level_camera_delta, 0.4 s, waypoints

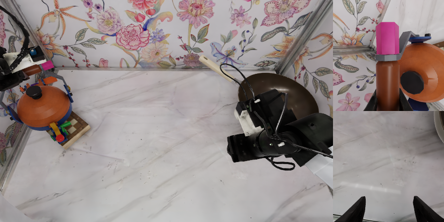R 223 516 240, -6 94 34, 98 0 18, 70. L -433 431 441, -3 79 61, 46 55 -70, 25. Camera 696, 1 81 58, 100 -1 0

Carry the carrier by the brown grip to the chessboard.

R500500500500500500501 L498511508500504493475
